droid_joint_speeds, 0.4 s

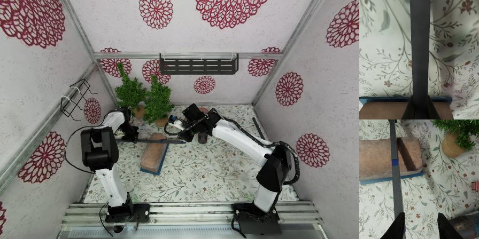R joints 43 109 100 -49 -9 -22, 337 48 195, 29 47 -83, 91 -39 10, 47. L joints 8 118 89 -65 7 -70, 371 337 62, -4 -12 -99, 97 -23 -1, 14. Camera -56 59 795, 63 0 -77, -1 -100 0

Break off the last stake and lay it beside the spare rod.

[0.02, 0.02, -0.03, 0.04, -0.07, -0.10, 0.51, 0.00, 0.00, 0.00, 0.00, 0.00, 0.00, 1.00]
